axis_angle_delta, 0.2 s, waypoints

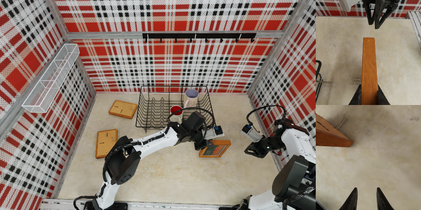R 269 -373 117, 17 34 -92, 65 -74 -16, 29. L 280 -182 163, 3 -78 -63, -100 -4 -1, 21. Camera -91 42 887, 64 4 -77, 4 -100 -2

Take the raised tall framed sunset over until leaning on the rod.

right position: 1.8 -0.8 2.1; rotation: -0.37 -0.93 0.07 7.1; gripper: 3.0
left position: 1.0 0.9 -0.3; rotation: 0.08 0.98 -0.18 16.8; gripper: 0.0
